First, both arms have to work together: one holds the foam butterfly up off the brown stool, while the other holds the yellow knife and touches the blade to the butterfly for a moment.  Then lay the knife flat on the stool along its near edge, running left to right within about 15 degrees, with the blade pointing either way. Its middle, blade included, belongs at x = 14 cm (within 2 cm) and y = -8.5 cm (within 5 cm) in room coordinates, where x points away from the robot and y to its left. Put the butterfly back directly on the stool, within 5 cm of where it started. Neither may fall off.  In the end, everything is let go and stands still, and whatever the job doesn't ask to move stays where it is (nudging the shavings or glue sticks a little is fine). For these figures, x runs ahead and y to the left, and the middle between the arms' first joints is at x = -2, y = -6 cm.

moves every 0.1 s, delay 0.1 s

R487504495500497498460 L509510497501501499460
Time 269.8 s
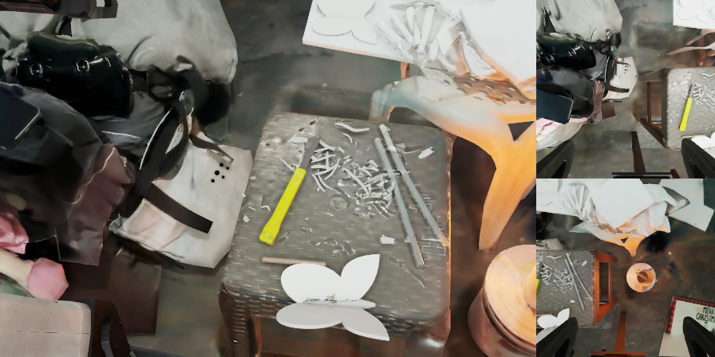C557 R578572322508588548598501481094 L444573349510587547598500479094

R473507490500493496460 L518520493501503499460
R463510485501489493465 L526527490502503498465
R462505482505489491485 L528522491505502497485
R466505482506490490492 L527519494508501497492
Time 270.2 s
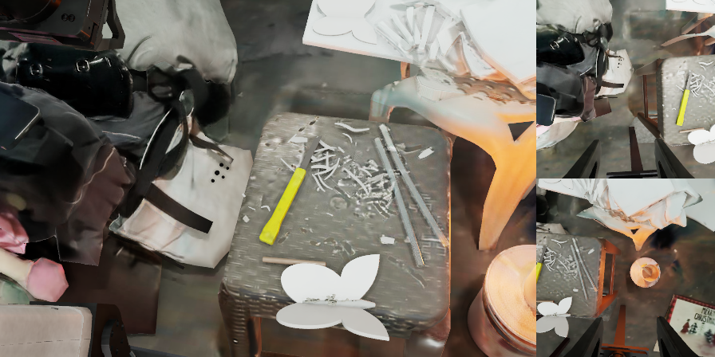C557 R568577319505589544600498492044 L451582345513589543596499473044

R480501490506495493500 L517509499508499497500
R483505492506495493500 L517511500507499497500
R482509493506494493500 L520514500507499497500
R474514489505490492500 L526522496507500497500
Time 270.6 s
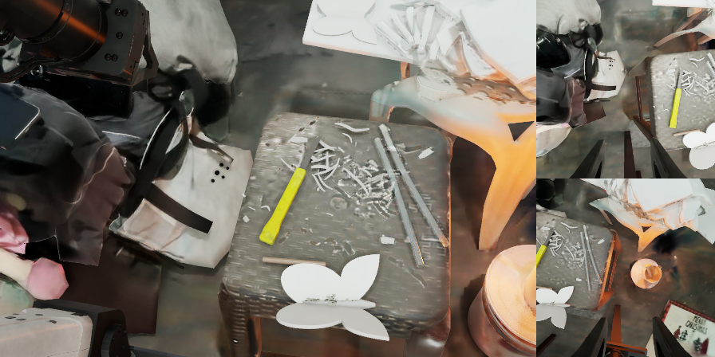C557 R559581313505588547600491505040 L458589342516588545595498470040

R474512488507490492500 L528523494507501496500
R477512490508491492500 L527521497508500495500
R480513491508491493500 L527520499508499495500
R481513493508491493500 L528520499508499495500
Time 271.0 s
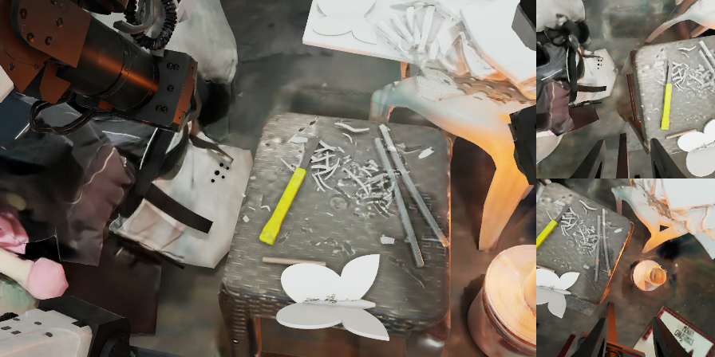C557 R549587308504588548597485521040 L466599338520588544593497464040

R482513494508491494500 L529521499508499494500
R481512495508491494500 L528520499508499494500
R481512495508491494500 L527520500508498494500
R481512495508490494500 L528520501508499493500
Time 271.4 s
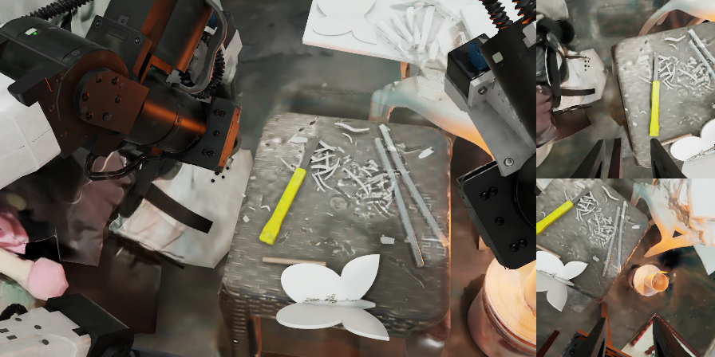C557 R540595304502587550589476538040 L477611334524587544591496459040

R483512495508491495500 L526519502508499493500
R483512495508491495500 L525522502507499493500
R481512494508490495500 L526524503507499493500
R483511495508491495500 L524524503506499494500
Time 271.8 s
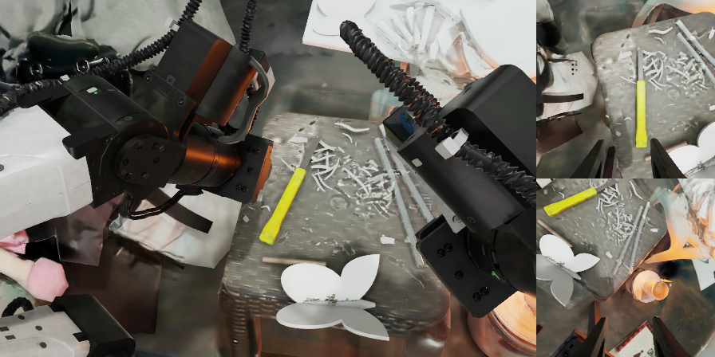C557 R532602300500586552579469552040 L484621331528584546589495455040

R481513493509489495500 L522523504506500494500
R478516492509487493500 L521520505507500493500
R484510495508491495500 L515511507506499494500
R484510495508491495500 L511502508505498495500
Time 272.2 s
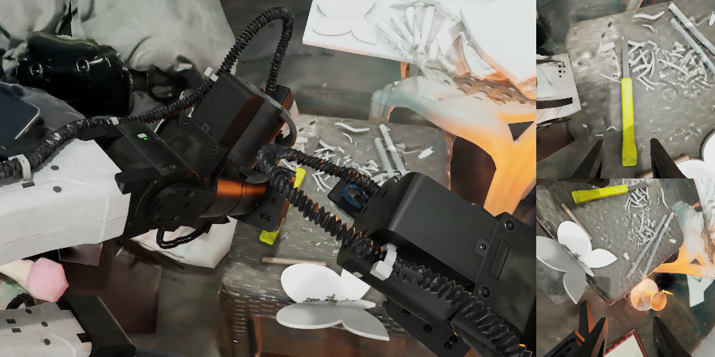C557 R526608295497584554567462564040 L489630329531583546588494452040

R482512493509490494500 L507494509505497495500
R478520487509485490500 L505494507504498496500
R478522485509485488500 L503496505503498498500
R481520487510486487500 L501498504502498498500
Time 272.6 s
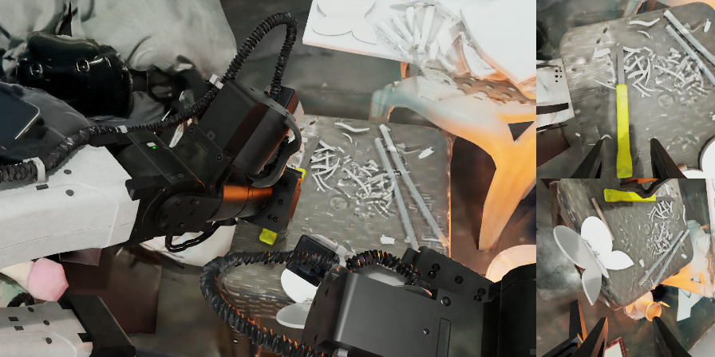C557 R518615289493582557548453574040 L491631330533581549588492452040

R483517489510488488500 L501499502
R489511495509493492500
R493508498509495493500
R495508499509496492500
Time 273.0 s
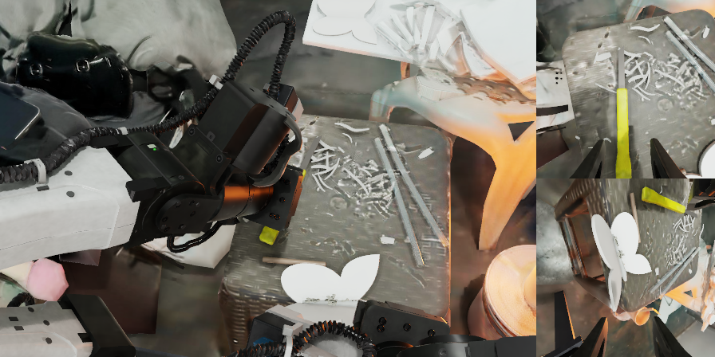C557 R513623284496580560528444577040 L492631331534580550588492454040

R496510498508496490500
R498508499507497491500
R500506502507498493500
R502504503506499493500
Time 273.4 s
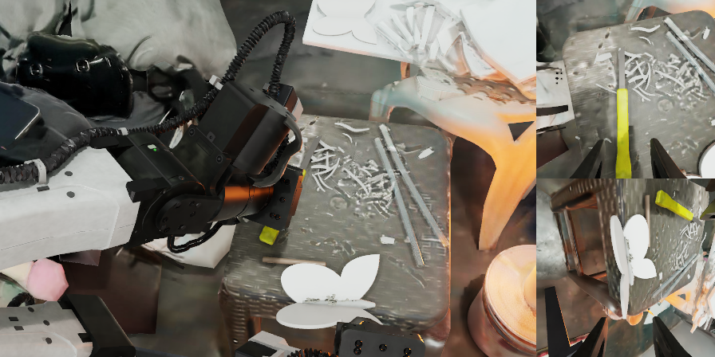C557 R510627282500578562519439577040 L492631331534579550588492454040

R502505504506499492500
R503505504506500492500
R502504503506499492500
R501502503506499494500
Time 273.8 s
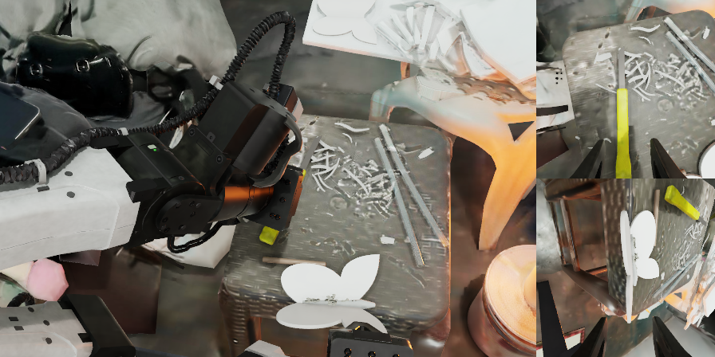C557 R510630282505577563513436576040 L492631331534579550588492454040

R501498503505500496500
R501496504505500498500
R501494504505500499500
R501494504505500499500
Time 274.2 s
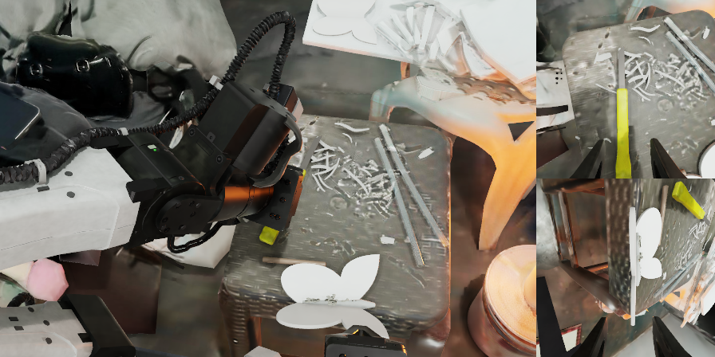C557 R510631282508576564510436576040 L492631331534579550588492454040

R501494504505500499500
R501494504505500499500
R502494504504500499500
R502495503
R502496502
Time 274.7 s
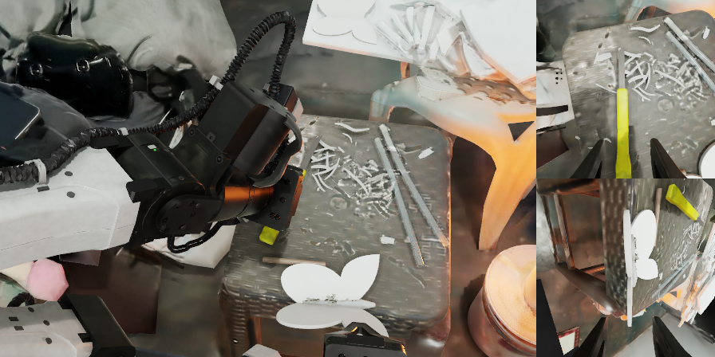C557 R510631283507574566511433574040 L492631331534579550588492454040

R502497501
R502498500
R502498499
hold
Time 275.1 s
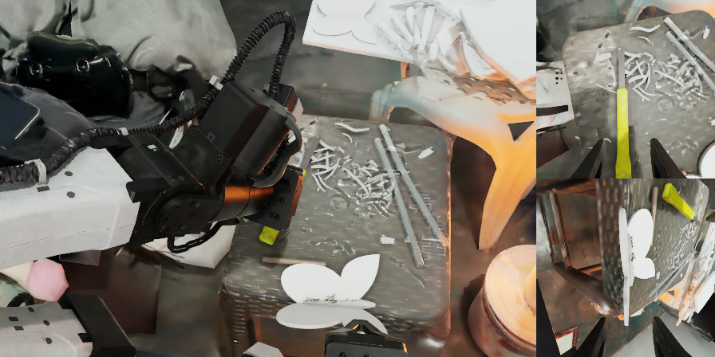C557 R510630283508573567510432573040 L492631331534579550588492454040

hold
hold
hold
hold
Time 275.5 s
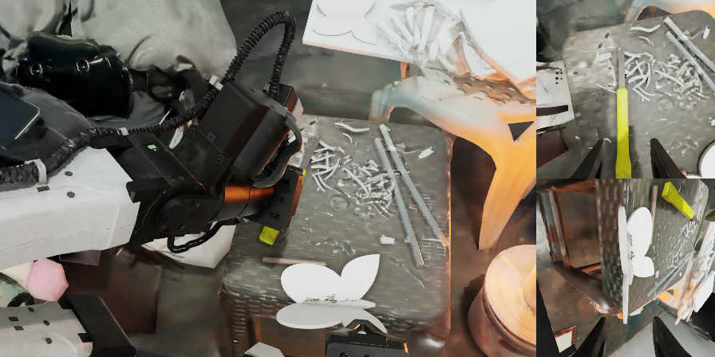C557 R511630283509573567510432573040 L492631331534579550588492454040

R502507504499503495500 L500508502497500504500
R504514508499507490500 L501516504495500507500
R507519511499509486500 L501523506492500509500
R510520513499511486500 L503522509492500509500
R511517512499510488500 L506514511495500507500
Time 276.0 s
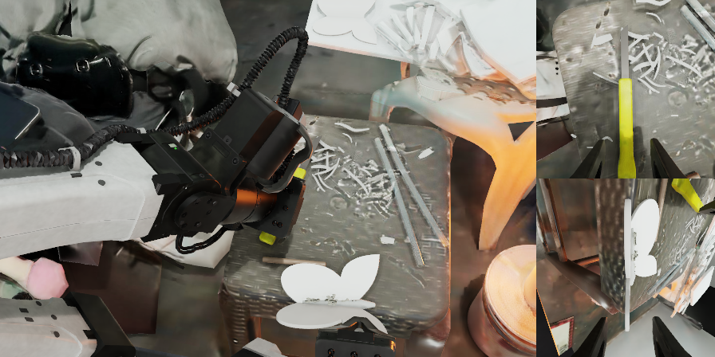C557 R511633285520572567506431572040 L491638330527585545589496454040

R510515512498510490500 L507511511496500505500
R511514511498509491500 L505507509497500504500
R511514511498509491500 L505504509498500502500
R509511507498506493500 L505499509
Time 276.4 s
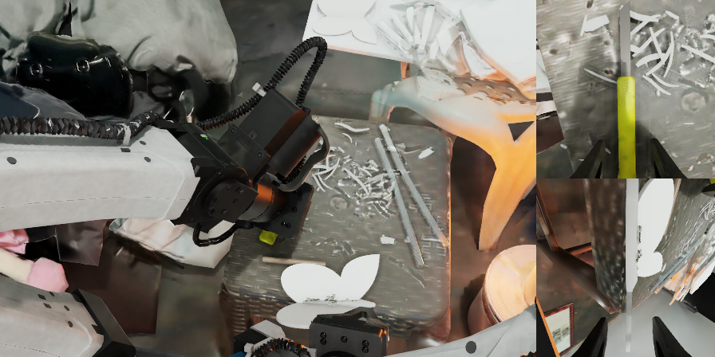C557 R514638289534569564505430572040 L491643331521589540589499455040

R506507503499504496500 L504497508
R504504501499502498460 L504497508500500500460
R504503500499502499460 L505496508500500500460
R504503500499502498484 L505496508500500500483
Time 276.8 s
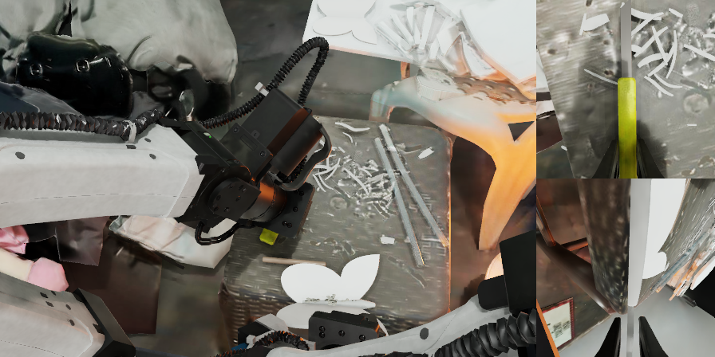C557 R514639290538568563505430572008 L491643331521589540589499455017

R504503500 L503497506500501500484
R504503500 L500500502500501500484
R504502500 L499502499
R504502500 L500502498
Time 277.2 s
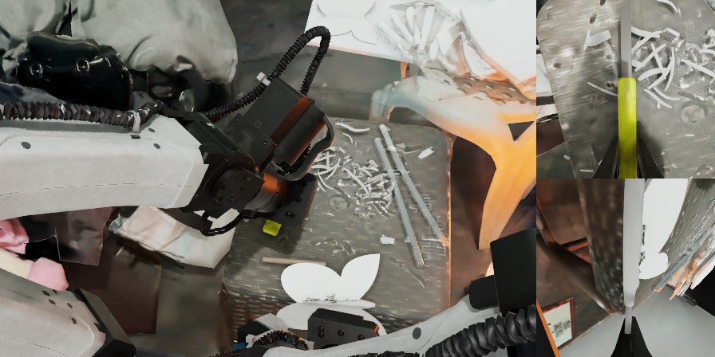C557 R514639290539567563505430572000 L492642333521589541589500455017

R504502500 L500502498
R503502499 L499497497500500499490
R503501499 L499493496501500498490
R504492498499500506500 L497486497503500496490
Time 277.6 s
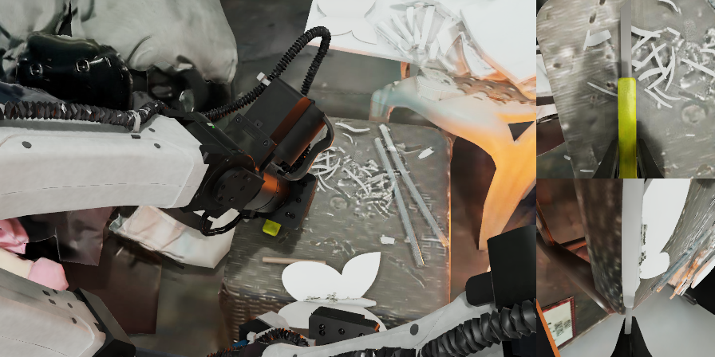C557 R515640290540567562506430572000 L492642333521589541589500455017

R505483497500501513500 L496479497505501494490
R509478497500505520500 L491475495505503494490
R511475499501509524500 L486478492504505497490
R513480501500514523500 L482486488501507500490
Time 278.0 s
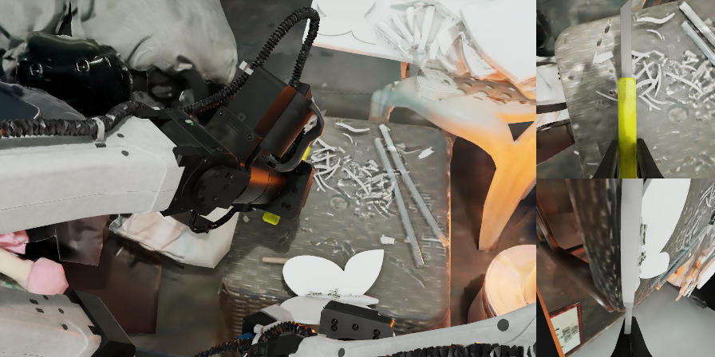C557 R516635290532572562516432571000 L493634335527584546589497454017

R515485501499516521500 L482492485499509503490
R515489501498518519500 L484499483497510504490
R514491500497520519500 L486502482496510504490
R512492501497521518500 L489504482496510504490
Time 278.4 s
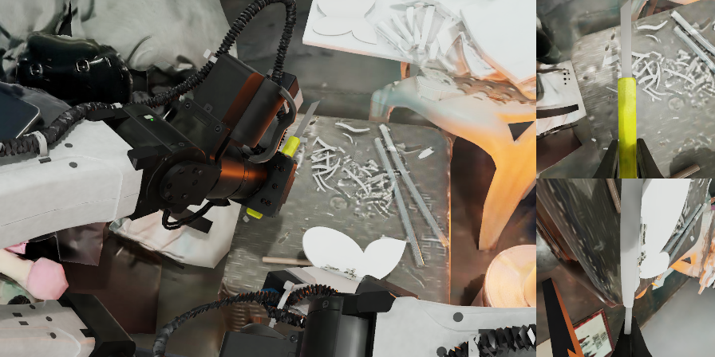C557 R520630292527578557539437567000 L489630334530583547586498449017

R510493500497522518500 L491504483497509504490
R507493501497522518500 L492504483497508503490
R504491501498523519500 L492504484497508503490
R501489502498523519500 L493503485497507502490
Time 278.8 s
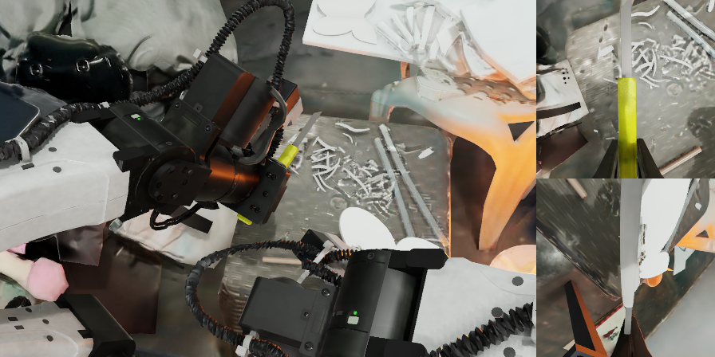C557 R526629292530584546564447556000 L487629331531585542581500441017

R497487503499524520500 L494504486497506502490
R496487504499524519500 L495504486497505502490
R496488504499524519500 L495503487497505501490
R496488504499524518500 L496503488498505501490
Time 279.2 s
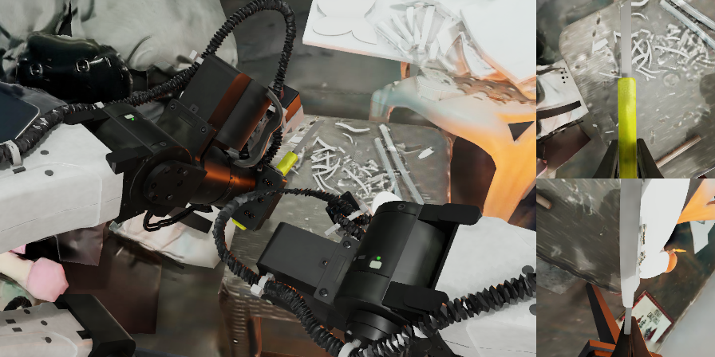C557 R528628293530589535582457538000 L487629329531587539578501437017

R495488505499524518500 L496502488498505500490
R494487505499525517500 L496502489498504500490
R493487506499525517500 L496503489498503500490
R493488506499525516500 L496503490498503501490
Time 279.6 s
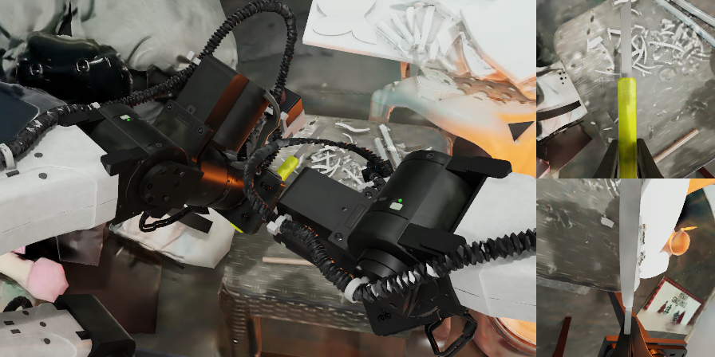C557 R530626295527593525594469515000 L486629327532587538575501434017

R493490506498525515500 L496503490498503501490
R493491507497525514500 L497503490498503500490
R492492507497525513500 L498502490498503500490
R491491508497525513500 L498502489498503500490
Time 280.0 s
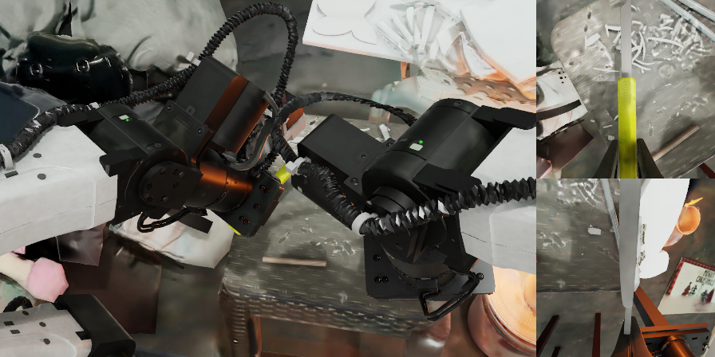C557 R530624297522596515597479489000 L486629327532587537574501433017

R491491509497525513500 L498502489498503500490
R491491510497525513500 L498502489498504500490
R490491511496525512500 L498502489498504500490
R489491511496525512500 L499501488498505500490
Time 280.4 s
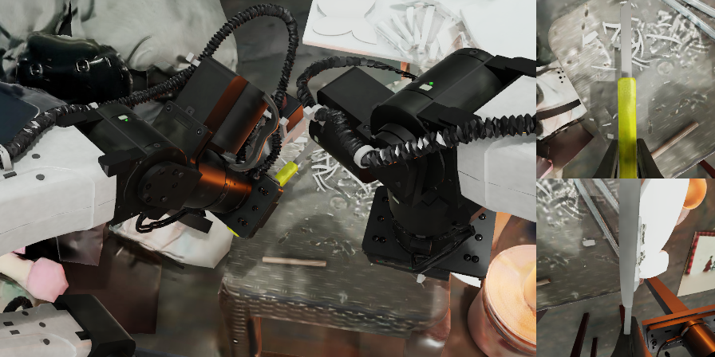C557 R530623300517598505592486464000 L486630326532588536573501431017

R489491512496525512500 L499501487498505500490
R489492512496526512500 L499501487498505500490
R489492513495526511500 L500501486498506500490
R489492515494526511500 L500501485498507500490
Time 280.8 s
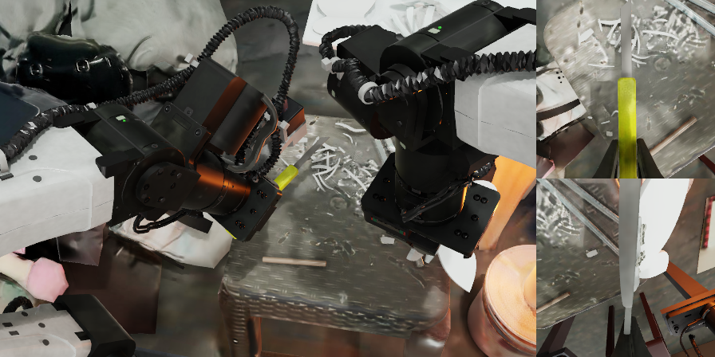C557 R529621304509600496580490441000 L486630325532588534571502429017

R488492516494525511500 L501501484498508500490
R488493517494525511500 L501501483498508500490
R488493516493525510500 L501502482498509501490
R488494518493525510500 L502502481497509501490
